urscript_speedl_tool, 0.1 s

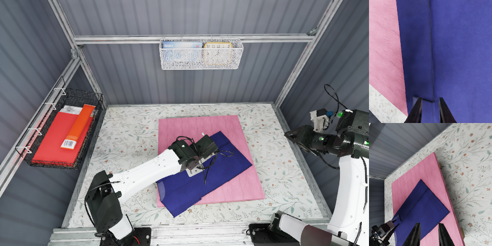R 387 546 382, -34 66 67, 80 58 -17, 24. L 34 705 363, 8 89 45, 43 38 -82, 22. Camera 882, 0 78 63, 100 0 0

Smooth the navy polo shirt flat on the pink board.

speedl(in_tool([0.000, 0.000, 0.000, 0.00, 0.00, 0.00]), a=5) # right
rq_move(191) # right
speedl(in_tool([-0.152, -0.139, -0.065, -0.66, 0.20, -0.05]), a=5) # left
rq_move(192) # left
